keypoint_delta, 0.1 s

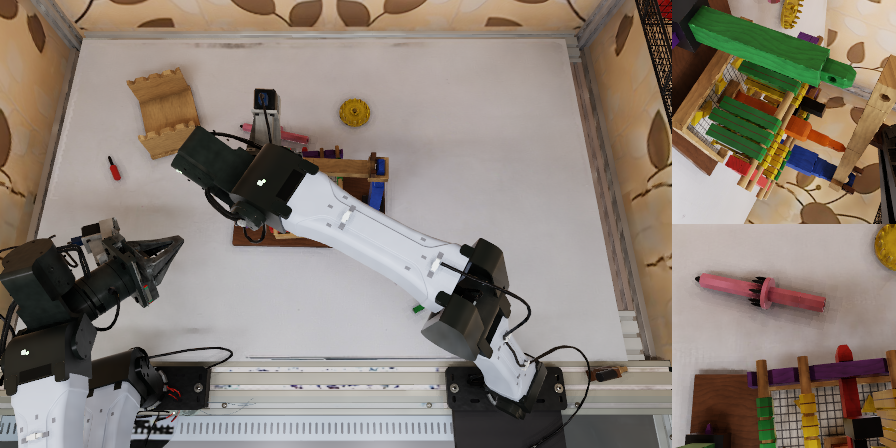R -99 638 329, -1 74 68, 100 3 -3, 10. L -246 669 203, 63 38 68, 7 -90 44, 0. Camera 856, 0 94 33, 100 0 0

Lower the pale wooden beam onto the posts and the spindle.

R500500500510500500490500500 L501496499504496497504496497
